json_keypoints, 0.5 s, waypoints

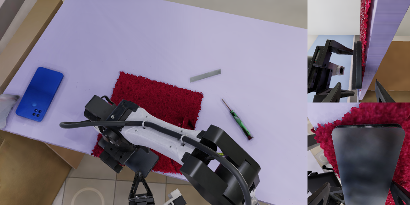R 212 70 24, -4 6 -100, 78 -62 -7, 92. L 145 36 7, 100 7 0, 0 -1 -100, 50. Camera -6 2 946, 36 -1 -93, -2 -100 0
{"right": {"points": [217.3, 62.9, 143.3, 168.6, 104.6, 27.5, 255.5, 35.0, 19.7]}, "left": {"points": [25.0, 27.1, 7.3, 144.7, 35.5, -28.1, 144.7, 36.5, 42.3]}}

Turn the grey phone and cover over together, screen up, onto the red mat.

{"right": {"points": [207.5, 69.2, 142.5, 156.3, 110.8, 27.8, 243.4, 41.9, 18.1]}, "left": {"points": [28.0, 30.9, 8.8, 147.8, 38.5, -26.0, 147.8, 38.7, 43.9]}}
